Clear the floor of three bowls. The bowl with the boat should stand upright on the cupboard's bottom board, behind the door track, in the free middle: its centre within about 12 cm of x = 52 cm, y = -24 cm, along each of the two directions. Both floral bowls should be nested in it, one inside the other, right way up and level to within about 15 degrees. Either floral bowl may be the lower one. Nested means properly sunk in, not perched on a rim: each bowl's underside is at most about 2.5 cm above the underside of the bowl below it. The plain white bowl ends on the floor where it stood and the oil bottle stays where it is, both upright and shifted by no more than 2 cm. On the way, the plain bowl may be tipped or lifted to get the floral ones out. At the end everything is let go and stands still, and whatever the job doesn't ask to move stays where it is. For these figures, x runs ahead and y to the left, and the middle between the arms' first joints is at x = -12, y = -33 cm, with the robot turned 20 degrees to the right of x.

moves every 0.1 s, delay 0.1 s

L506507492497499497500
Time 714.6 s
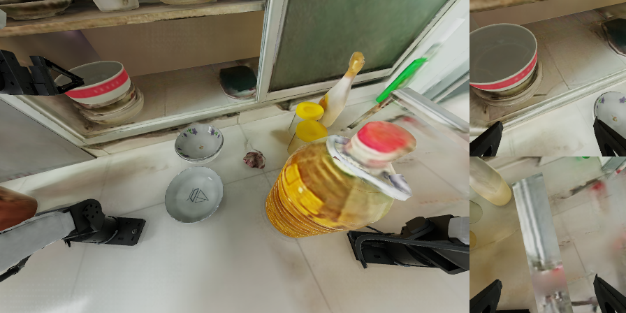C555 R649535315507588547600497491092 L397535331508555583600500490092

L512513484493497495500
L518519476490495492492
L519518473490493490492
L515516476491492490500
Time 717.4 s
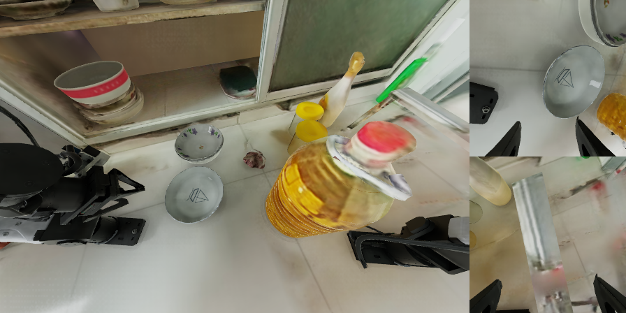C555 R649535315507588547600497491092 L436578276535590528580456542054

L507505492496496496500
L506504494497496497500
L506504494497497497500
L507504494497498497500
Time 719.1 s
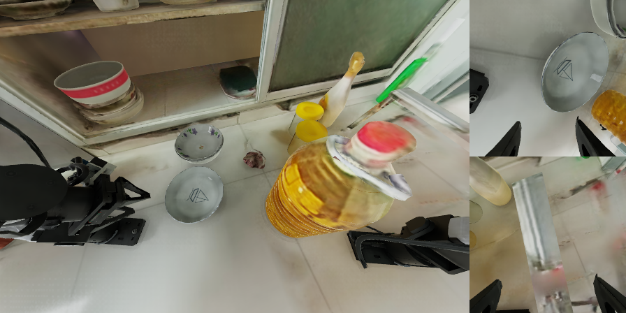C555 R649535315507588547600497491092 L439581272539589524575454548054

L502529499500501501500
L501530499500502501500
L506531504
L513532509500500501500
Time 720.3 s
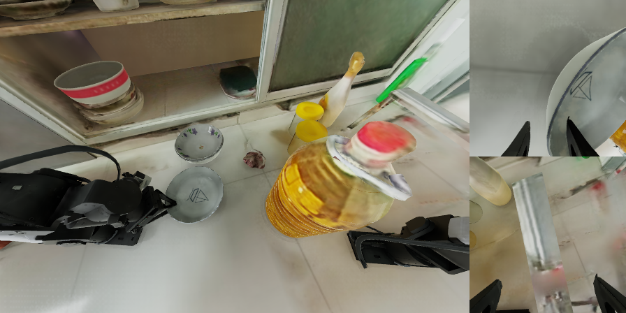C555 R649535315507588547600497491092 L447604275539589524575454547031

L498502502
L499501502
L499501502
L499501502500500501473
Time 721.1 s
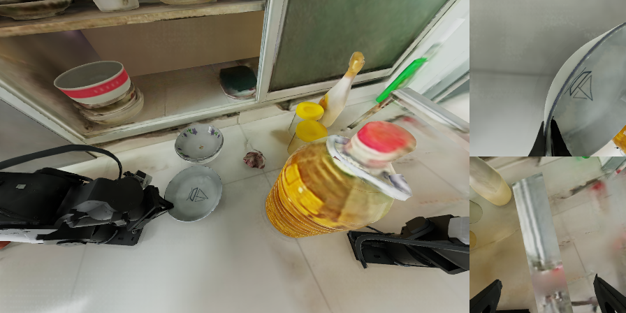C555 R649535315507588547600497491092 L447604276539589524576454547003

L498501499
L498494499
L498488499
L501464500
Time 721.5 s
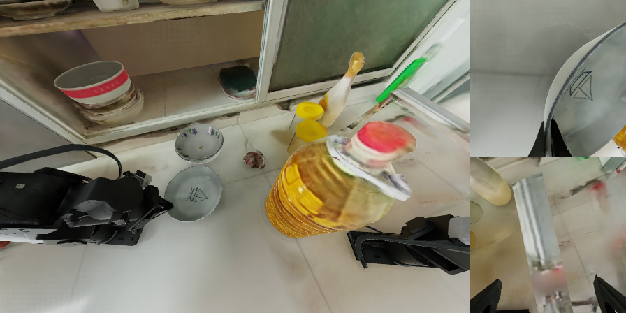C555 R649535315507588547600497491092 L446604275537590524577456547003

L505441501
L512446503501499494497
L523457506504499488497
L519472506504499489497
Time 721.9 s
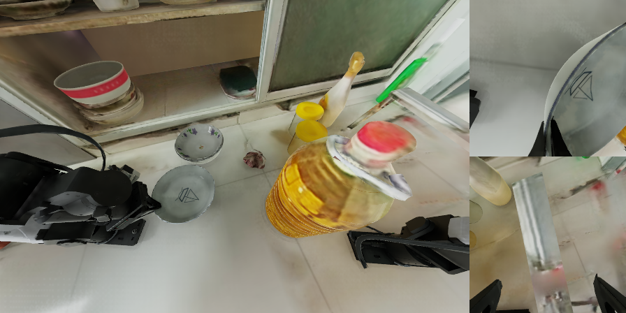C555 R649535315507588547600497491092 L442595274530593520580463548003

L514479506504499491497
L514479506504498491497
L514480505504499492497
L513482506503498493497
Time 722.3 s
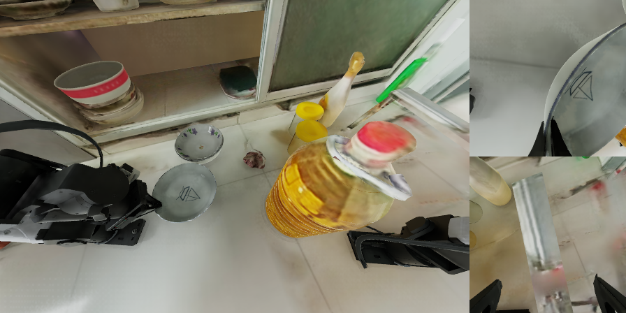C555 R649535315507588547600497491092 L444594274532592521579462548003

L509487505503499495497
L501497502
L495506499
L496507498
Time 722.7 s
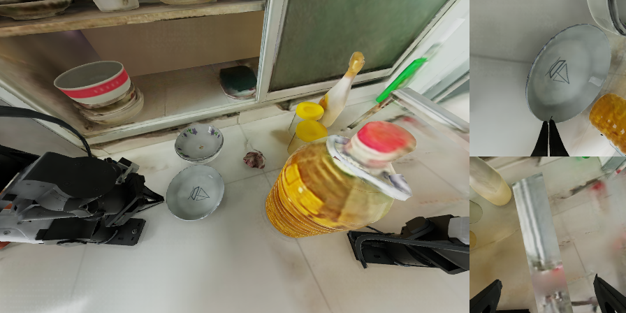C555 R649535315507588547600497491092 L448587276540588525575453547000

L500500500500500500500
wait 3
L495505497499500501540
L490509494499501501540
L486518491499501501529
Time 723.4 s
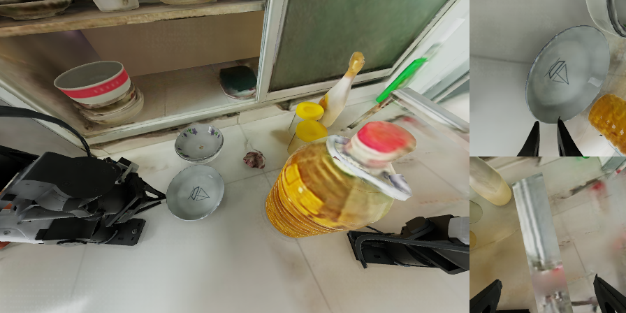C555 R649535315507588547600497491092 L448587276542587525574451547039

L482528490499500503507
L489533495499499503500
L497531501
L500524503
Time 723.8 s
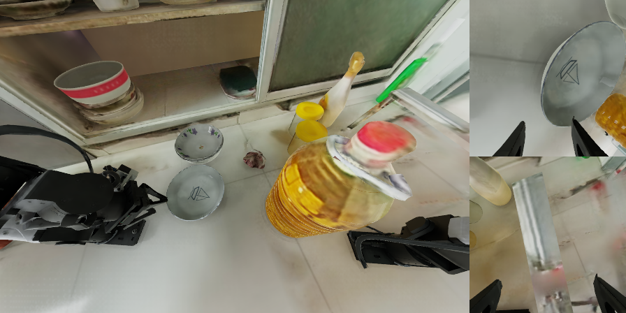C555 R649535315507588547600497491092 L445593274542587525574451547045

L498524503500500504500
L498524504500500505500
L497524504499501505500
L496522503499501505500
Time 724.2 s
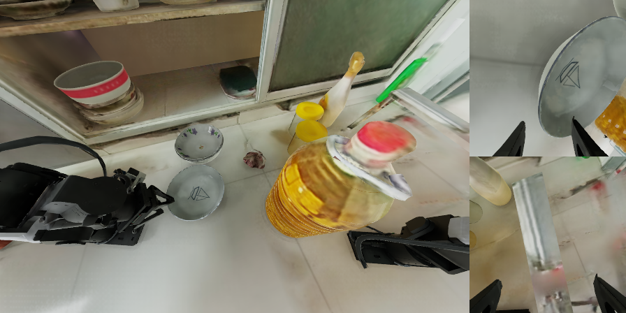C555 R649535315507588547600497491092 L448598275543587526572450547045

L496519501499502505500
L496519499499502505500
L496519499498502504500
L496519500498502504500
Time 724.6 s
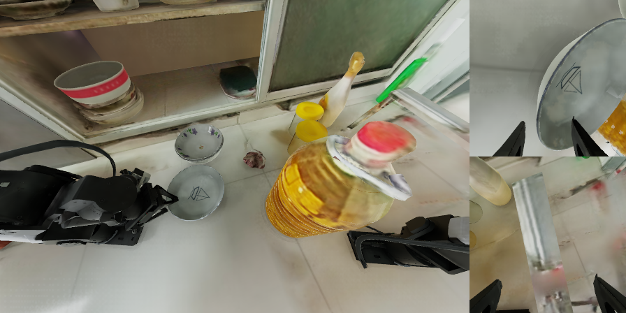C555 R649535315507588547600497491092 L449600276542587526573450547045

L495517499498502504500
L493515498498502504487
L493513497498502504487
L494511497498502504493
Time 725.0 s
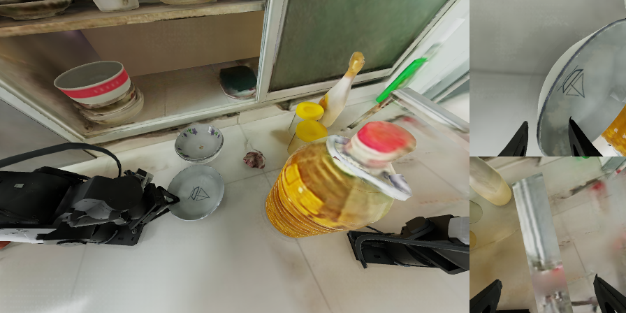C555 R649535315507588547600497491092 L449602277542587527573450547036

L494511497498502503500
L494510498498502503500
L495508498498501502500
L497505498499501502483
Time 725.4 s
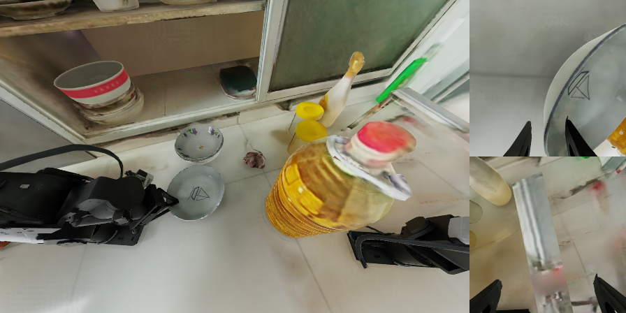C555 R649535315507588547600497491092 L448604277540588525574452547032

L499503499499501501483
L499502499500500501492
hold
hold
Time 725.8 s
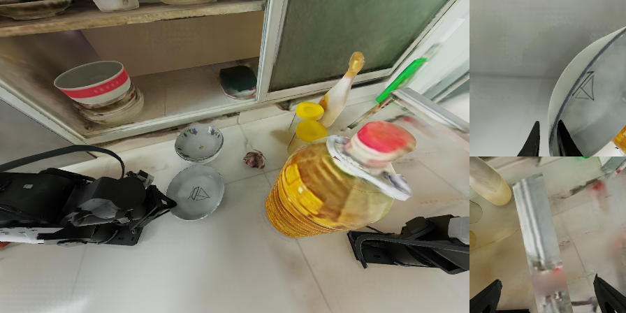C555 R649535315507588547600497491092 L448605276540589524575454547016

hold
L499500501500499500484
L500500501500499500484
hold
hold
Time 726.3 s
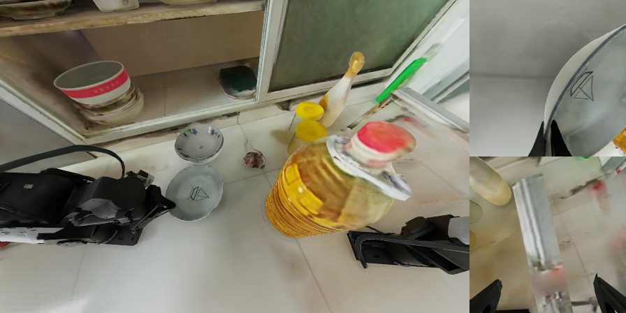C555 R649535315507588547600497491092 L448605276540588524575453546003

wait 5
L500496497
L500491493
L502479491
L505468491
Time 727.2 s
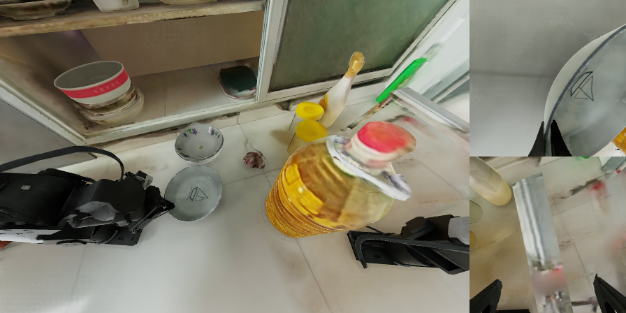C555 R649535315507588547600497491092 L447604275538589524576455547003

L510455494501500495497
L515445498502500492497
L522450502503500488497
L524461504503500487497
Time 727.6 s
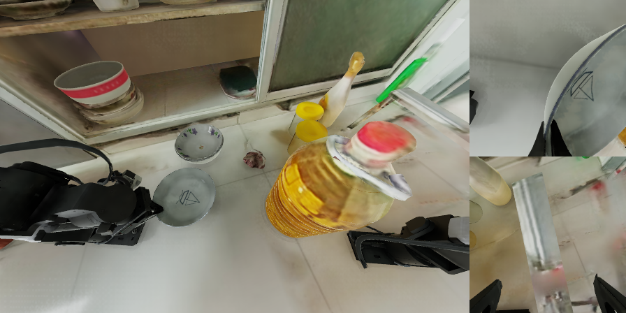C555 R649535315507588547600497491092 L443598272529593522580463548003

L518473504503500489497
L516477504503500491497
L516477504503500491497
L516477504503501490497
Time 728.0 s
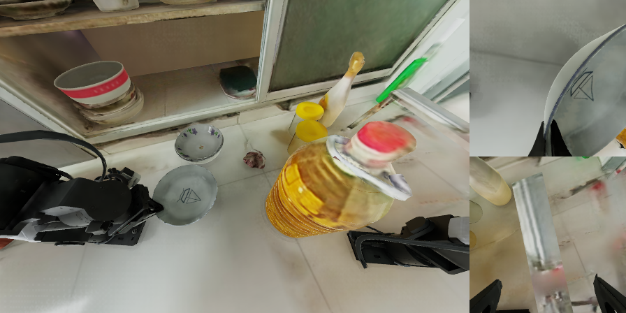C555 R649535315507588547600497491092 L445595272532592522578461549003

L513480503503501492497
L508488503503500495497
L506492502502501497497
L503496501
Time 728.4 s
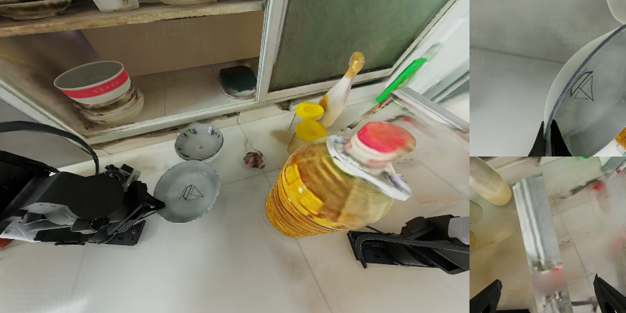C555 R649535315507588547600497491092 L447591273536590524576456548003

L502498500
hold
hold
hold
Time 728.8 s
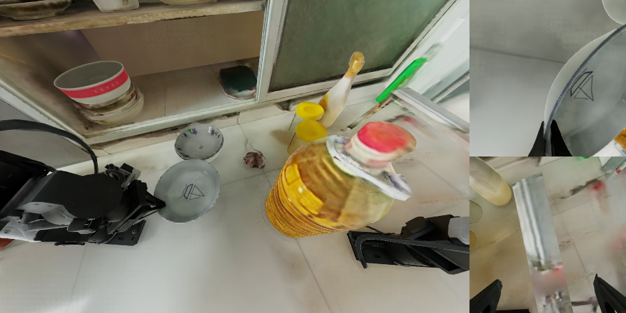C555 R649535315507588547600497491092 L448590273538589524576455547003

hold
L498486499500500499497
L497473498
L498455505502496496497
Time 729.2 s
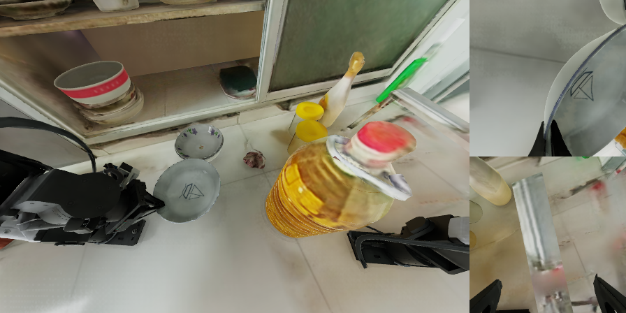C555 R649535315507588547600497491092 L448588273538589524576455547003

L501445513504493493497
L506447529506487492497
L509452541507482491497
L508472547506482495497
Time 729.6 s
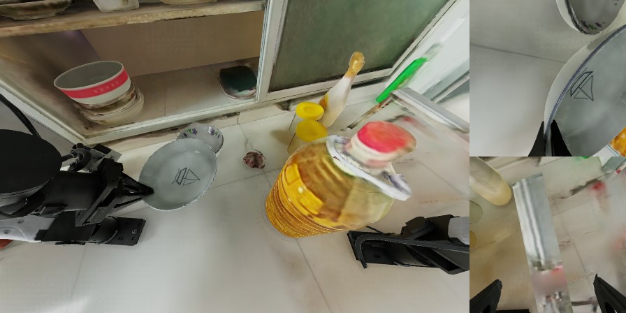C555 R649535315507588547600497491092 L450569278545584530567446550003

L508490546505486500497
L508501543503489502497
L509504541501492503497
L510504540500493501497
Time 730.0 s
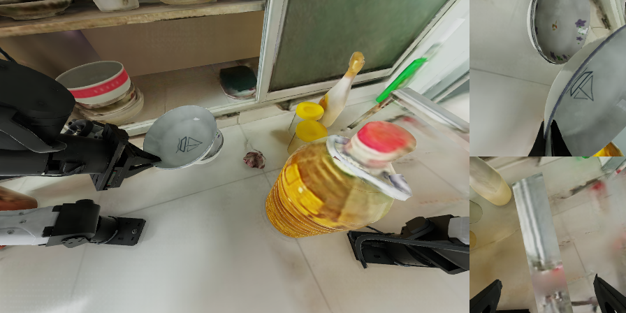C555 R649535315507588547600497491092 L453563294541580544555440558003

L511504539500493501497
L508503524499497500497
L508504525499496500497
L509504530499495499497
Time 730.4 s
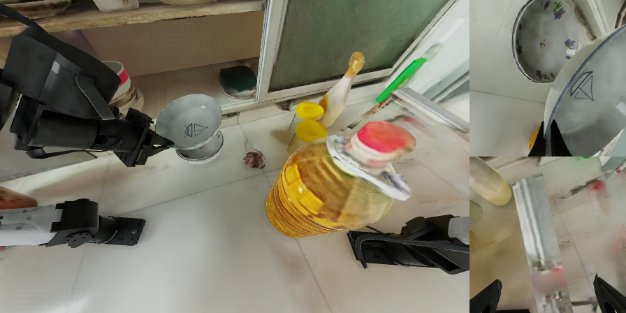C555 R649535315507588547600497491092 L456564306535580549550439562003

L512504539499492499497
L507505526498495499497
L507505526499494499497
L508503531499493498497
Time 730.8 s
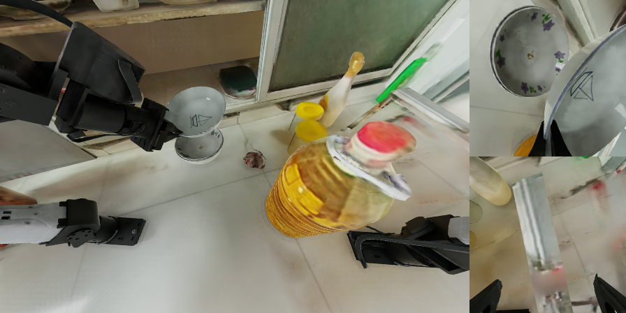C555 R649535315507588547600497491092 L459565317532579553545439565003

L510503541500490498497
L505504529499493499497
L504505529499492499497
L504503534500490498497
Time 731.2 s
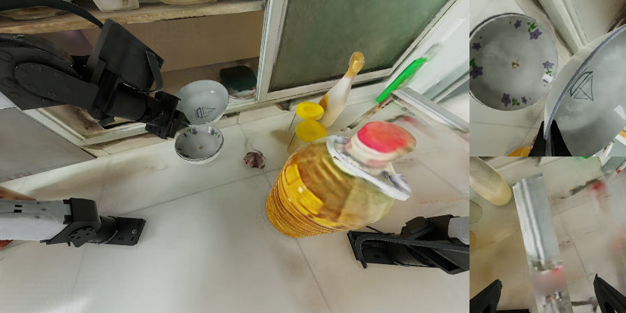C555 R649535315507588547600497491092 L462566327528578556540438567003

L506503544501487497497
L502504531500490498497
L500505531500489499497
L502503535500488498497
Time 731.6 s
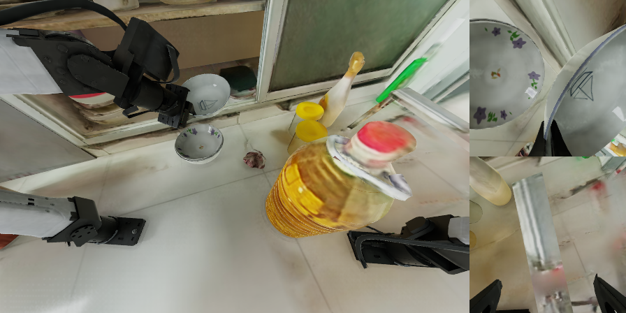C555 R649535315507588547600497491092 L465567338524577559533437570003

L503503545501486498497
L500504533501489498497
L499505532501488498497
L500504536501487498497
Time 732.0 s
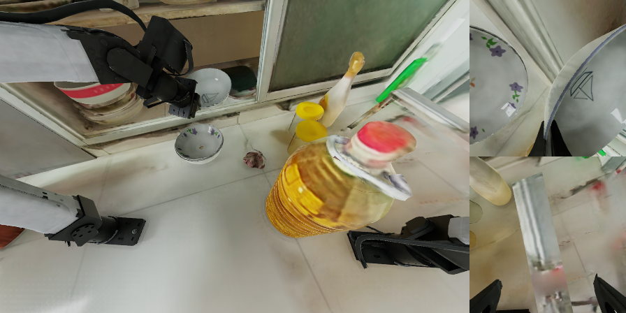C555 R649535315507588547600497491092 L467568349519576562526435572003

L501503545501485498497
L497505533501488498497
L483505528501487499497
L471504527501486499497
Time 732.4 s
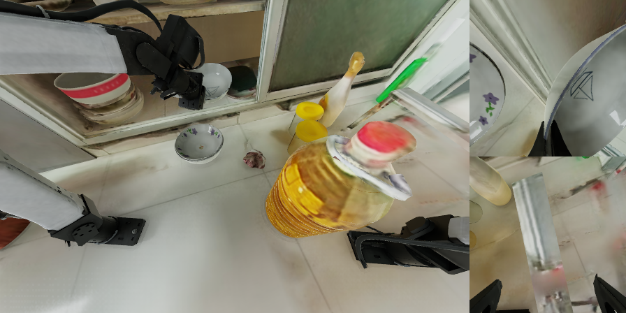C555 R649535315507588547600497491092 L469569360513575565518434573003

L469502529502486499497
L465506530501486499497
L465510530500487499497
L471511525500489499497
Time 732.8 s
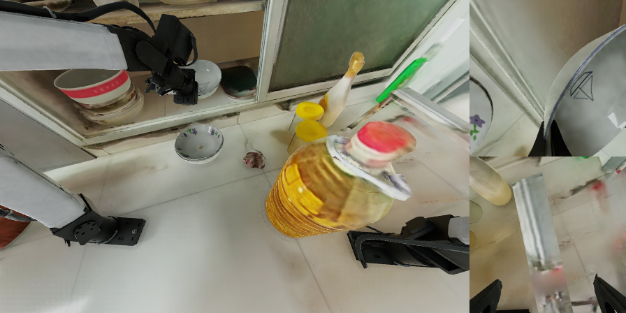C555 R649535315507588547600497491092 L460569368506574568508432573003

L471518524499490499497
L472523523498490499497
L479532515493493499497
L486540505488495500497
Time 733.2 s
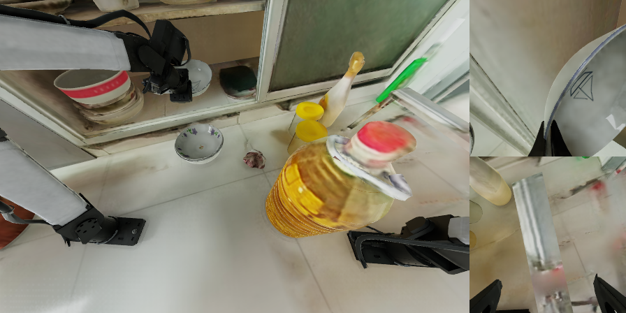C555 R649535315507588547600497491092 L451573376499573568501432573003

L496536498486498499497
L501529496486499497497
L501520499490498496497
L499515501493498496497
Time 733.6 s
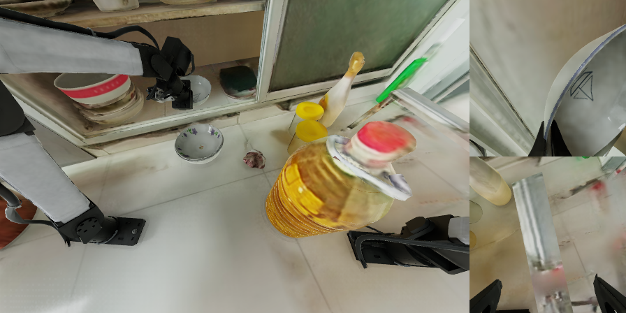C555 R649535315507588547600497491092 L450583375497582557502443582003

L497512501495497496497
L497510499496498497497
L497508500496498498514
L496507501496498498509
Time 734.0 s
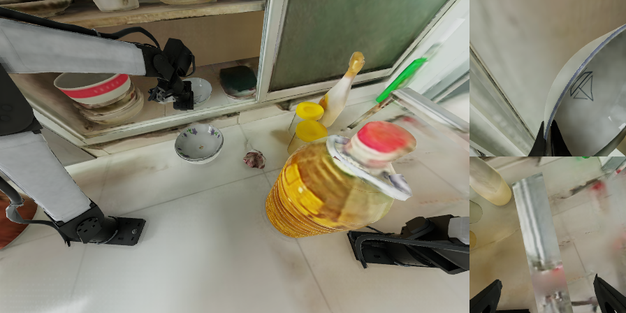C555 R649535315507588547600497491092 L450584376498583556500444583005

L496507500496498499517
L494515494493498500510
L494508490493498500510
L493502485493498500505
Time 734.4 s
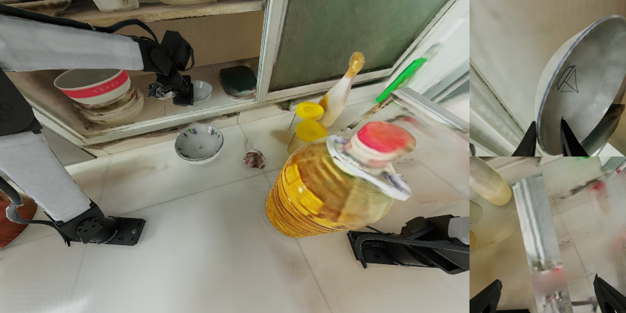C555 R649535315507588547600497491092 L451580378499581558499442581024

L494486474494498500505
L496468466495498499500
L498469474498498497500
L503480485500499496500
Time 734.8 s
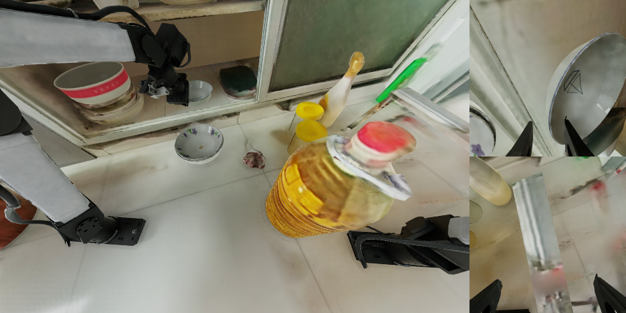C555 R649535315507588547600497491092 L449571371497583556499444583030

L501502489497499498500
L499516490493499500500
L499517489493500500500
L500517490493500500500
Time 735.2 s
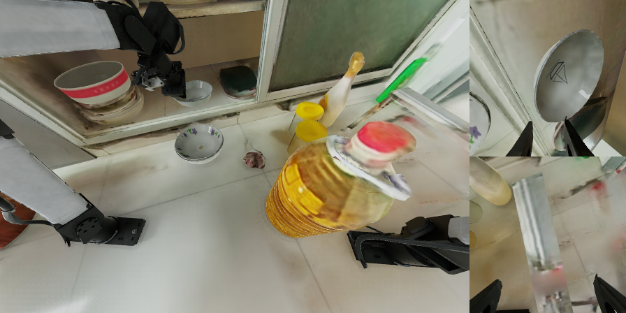C555 R649535315507588547600497491092 L449567371498581558497442581030

L501516492494500500500
L501515492495500500500
L501514494496501500500
L501512495496501501500
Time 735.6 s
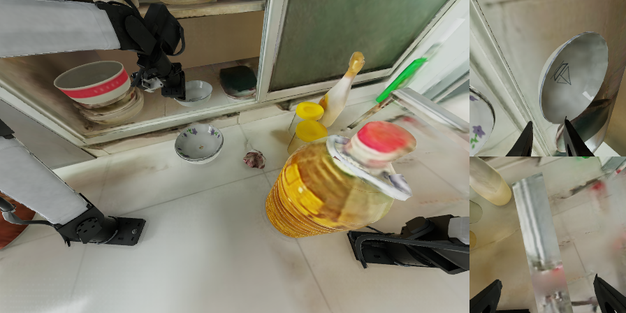C555 R649535315507588547600497491092 L449569370497583556497444583030

L501508497
L501505499
L500504500
L500504500
